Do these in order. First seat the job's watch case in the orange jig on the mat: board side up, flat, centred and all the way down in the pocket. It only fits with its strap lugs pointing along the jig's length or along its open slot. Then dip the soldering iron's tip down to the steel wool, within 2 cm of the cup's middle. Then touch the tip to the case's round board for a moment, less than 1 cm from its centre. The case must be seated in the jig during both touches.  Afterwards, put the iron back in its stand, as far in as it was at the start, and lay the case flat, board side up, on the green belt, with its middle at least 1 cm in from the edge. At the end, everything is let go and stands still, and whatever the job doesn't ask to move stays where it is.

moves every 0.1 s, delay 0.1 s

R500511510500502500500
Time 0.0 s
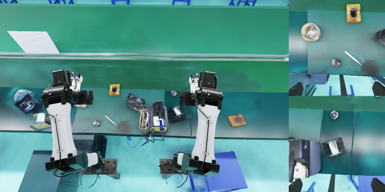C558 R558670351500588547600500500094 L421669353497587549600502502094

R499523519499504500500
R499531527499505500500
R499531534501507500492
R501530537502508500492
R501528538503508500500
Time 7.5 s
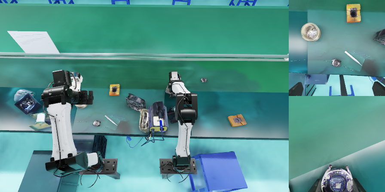C558 R555743409518592536591499458040 L421669353497587549600502502094

R500500500500500500489
R500500500500500500490
R500500500500500500490
R500495501501500500490
R500490502502500500490
R500482503504500500490
R500474505506500500490
R500463505506500500490
R500452505506500500490
R485454504505496500490
R470459505505492500490
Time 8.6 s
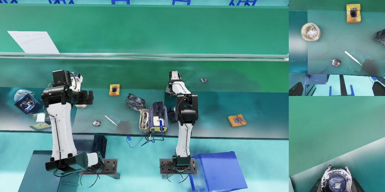C558 R555739408518591536591499459040 L421669353497587549600502502094

R459467503504490500490
R455477501503488500490
R457482501503488500490
R458484502503488501490
R472484503503491501490
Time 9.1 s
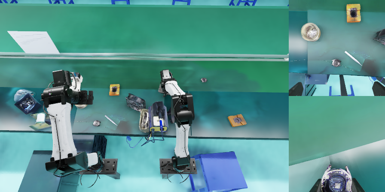C558 R538737407513592538596498471040 L421669353497587549600502502094

R470486502503491501490
R466487502502489501490
R457489502502487501490
R465489503502489501490
R466492503501489501490
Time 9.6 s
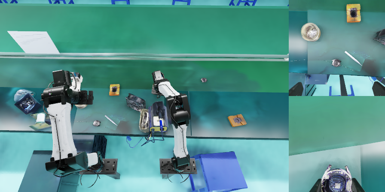C558 R523737406508591540599498484040 L421669353497587549600502502094

R470497503501490501490
R469500503500490501490
R469501502500491501490
R473498504500492501490
R482499504501494502490
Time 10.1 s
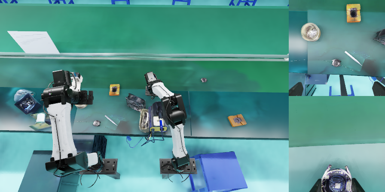C558 R514739405506592539600497492040 L421669353497587549600502502094

R490500505501496502490
R493503505501496502490
R493505505501497501490
R493507504501496501490
R492507503501496501490
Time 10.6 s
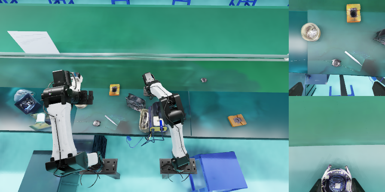C558 R512741405505592539600498493040 L421669353497587549600502502094

R493506503501497502490
R494504502501497502490
R495503502501497501490
R495501501501497501490
R495500502501497501490
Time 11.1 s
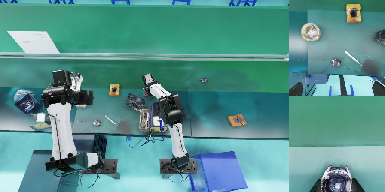C558 R512743406504592540600498494040 L421669353497587549600502502094

R495500501500497501490
R495499501500497501490
R496499501
R496499501
R497499502
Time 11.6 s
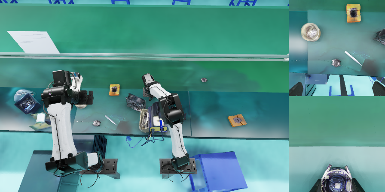C558 R511743406503592540600498496040 L421669353497587549600502502094

R498499502
R499499502
R499499502
R499499502
R499499502
R499498502
R500499501
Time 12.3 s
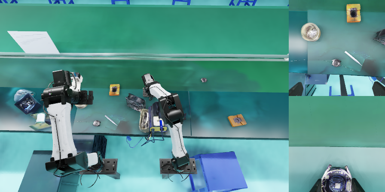C558 R511743406503592540600498497040 L421669353497587549600502502094

hold
hold
hold
R500499500500500500514
R500499500500500500511
R500499500500500500508
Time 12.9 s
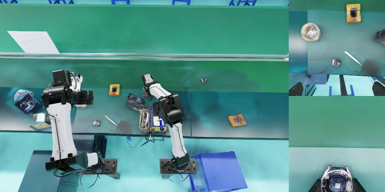C558 R511743406502592540600499497051 L421669353497587549600502502094

hold
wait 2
R500496500501500500500 L511507508
R500492501 L522513516499501500500
R500489502502501501500 L530518523
R500489502 L520512520
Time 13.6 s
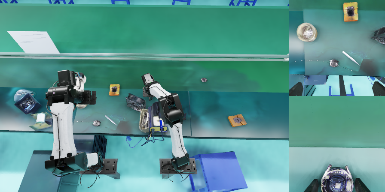C558 R510743406502592540600499497051 L429674356500589547600502497094

R500485502503500501500 L517513522501497501500
R500480502504500501500 L520514524501497501500
R499475503505500502500 L527518527
R499475503505501502500 L520514521
R500468503505501502500 L518513522501497500491
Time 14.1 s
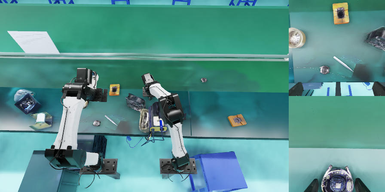C558 R510742406502591541600499497051 L438680363500589545600502496094

R500464503505501502500 L520512524502497501491
R500460502504500501500 L527517527501499501494
R500464501503500501500 L521514522
R505462495 L520514522501498500494
R510461489 L522514523501497501494
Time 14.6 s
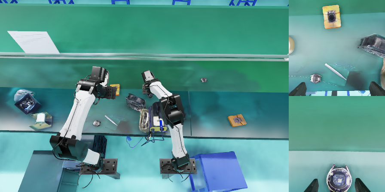C558 R510734408501590543600500497051 L446686370500590544600502495083

R514457485 L529517527501498501500
R513463488 L522512522
R517465483 L521507524503498500493
R523468478 L523504527504498500493
R529466472 L530508531503499500500
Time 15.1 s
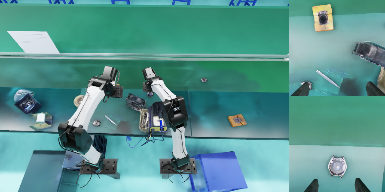C558 R512723404500590545600501498051 L456693378500591542600503494074

R525472477 L523508524
R524472476 L522509523502499500494
R524475473499499499500 L523507524503499501494
R528474466498499498500 L531509530503500501500
R524477473 L524509523
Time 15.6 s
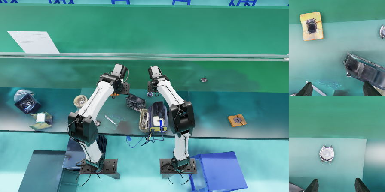C558 R521711396500589545600501498051 L468700387501591542600503491069

R523474474 L523511522501499500494
R524476471 L523511522502498500494
R528476465 L530513526502499500500
R523480471 L524512519
R522478471 L524515518501499501493
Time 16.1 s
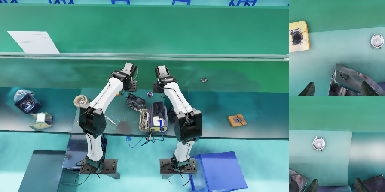C558 R528701389501588547600500498051 L478707395501591541599503490062

R522480469 L524515519501499501493
R526478464498499500500 L530518523
R521482469 L524516516
R520481468 L523519513
R520482467 L523520514501499501500
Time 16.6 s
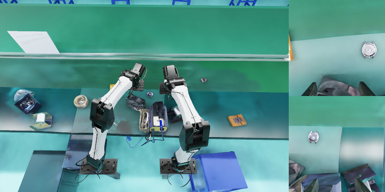C558 R535693381500588548600501499051 L488714400502592540599503489057

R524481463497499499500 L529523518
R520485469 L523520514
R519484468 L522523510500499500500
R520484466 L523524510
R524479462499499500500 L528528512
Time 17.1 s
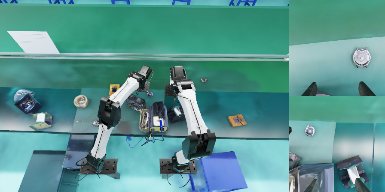C558 R543686372501589546600500498051 L497724405502592540599502488057

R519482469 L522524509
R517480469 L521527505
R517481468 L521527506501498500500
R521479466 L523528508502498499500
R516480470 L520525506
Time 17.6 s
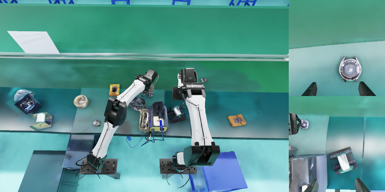C558 R551679362501588547600500498051 L506735406503592538599502488057

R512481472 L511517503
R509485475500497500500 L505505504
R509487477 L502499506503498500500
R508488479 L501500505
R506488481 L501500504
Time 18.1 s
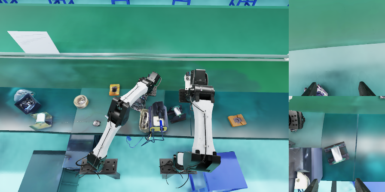C558 R555674357501588547600499499051 L508738406504592539599501488057

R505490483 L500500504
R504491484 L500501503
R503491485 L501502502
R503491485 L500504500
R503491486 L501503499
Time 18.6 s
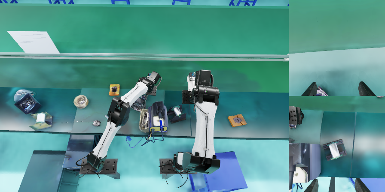C558 R558672354501588547600499500051 L508738407502591541599502490057

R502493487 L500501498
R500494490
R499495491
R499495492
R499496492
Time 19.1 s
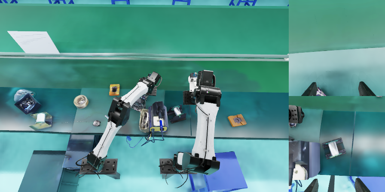C558 R558671352501589546600499500051 L508738407502591540599502489057

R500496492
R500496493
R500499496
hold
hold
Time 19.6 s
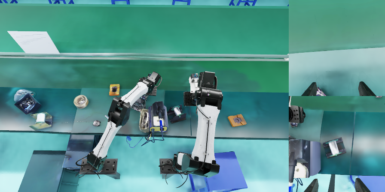C558 R558670351500588548600500500051 L508738407502591540599502489057

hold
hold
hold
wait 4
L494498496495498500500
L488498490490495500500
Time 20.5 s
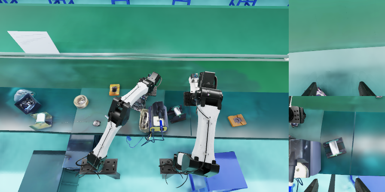C558 R558670351500588548600500500051 L508739406502592539599503490057

L485497487487493500500
L484502486485493500500
L481512485484493501500
L483518486485494502500
L485517486487495502500
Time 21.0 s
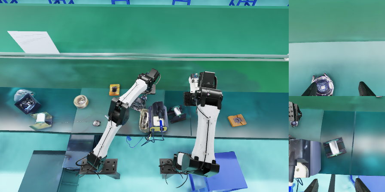C558 R558670351500588547600500500051 L504735403500596529600501496057

L488513488488496502500
L488510489489496501500
L488509491489495501500
L485511488488495501500
L488512490490496501500
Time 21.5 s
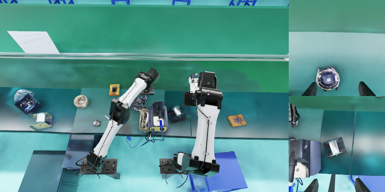C558 R558670351500588547600500500051 L502734402500597523600500500057

L489513489491497502500
L493511492493498501500
L495510496495498501500
L496510497496499501500
L496511497496499501500
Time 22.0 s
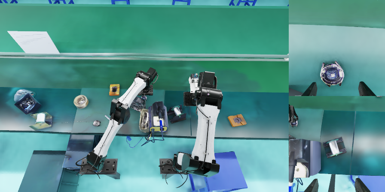C558 R558670351500588547600500500051 L501735400499598518600501501057

L495510496496499501500
L496507498497499500500
L497504499
L499504499
L500504498
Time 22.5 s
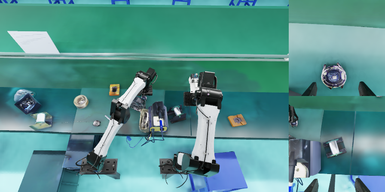C558 R558670351500588547600500500051 L500736399498599516600501503057

L501503499
hold
L502497501
L502496502
L502496502
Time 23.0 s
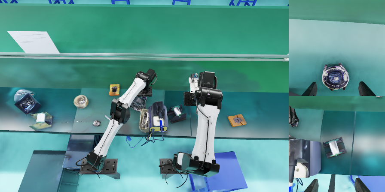C558 R558670351500588547600500500051 L499738399498599514600502503057

L502496501
L502496501
L502496501
hold
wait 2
L498507498
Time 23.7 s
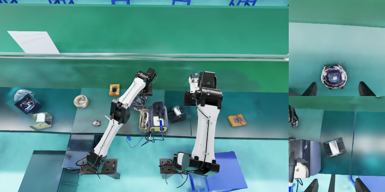C558 R558670351500588547600500500051 L500737399499599515600501503057

L497511497500502501500
L496510496
L501494504505503497500
L502490506506503497500
L502493505505503497500
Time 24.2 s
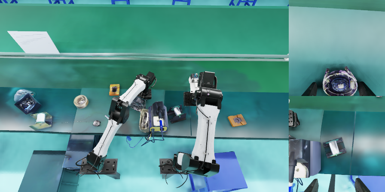C558 R558670351500588547600500500051 L498744396496599511600504502057

L502496504504503498500
L502499504504503498500
L502498504503502498500
L502498504503502499500
L501498504502502499500
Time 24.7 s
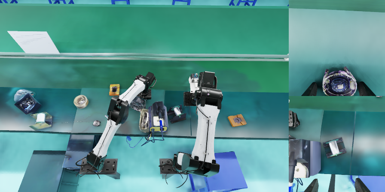C558 R558670351500588547600500500051 L498744397497599513600502501057

L500498502
L500498501
L500498501
hold
hold
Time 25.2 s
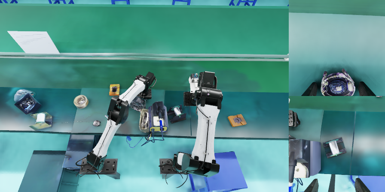C558 R558670351500588547600500500051 L498744397498599514600502500057

hold
hold
hold
hold
hold
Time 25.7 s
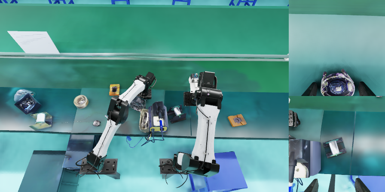C558 R558670351500588547600500500051 L498744397498599514600502499056

L500497501500500500494
L500496501500500500494
L500496501500500500487
L500496502501500500490
L500496503501500499495
L500496503
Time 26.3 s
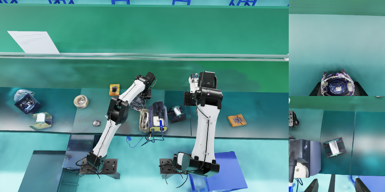C558 R558670351500588547600500500051 L498744397498599514600502499042

L500496502
L500496502
L501496502501499500486
L501496502501499500486
L501498501501500500489
L499502499499500500489
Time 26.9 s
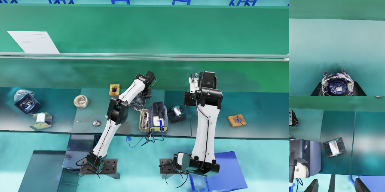C558 R558670351500588547600500500051 L499742398499599516600501499040

L499503498499499501489
L499498499500500500490
L500493500
L502485504504501500490
L504477508506502500490
L508469518512505500490
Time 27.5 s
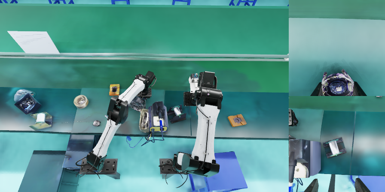C558 R558670351500588547600500500051 L499740399499599517600501499040

L510462526518508499490
L495472527516508500490
L479479528513508500490
L468483529511507500490
L470485528509505500490
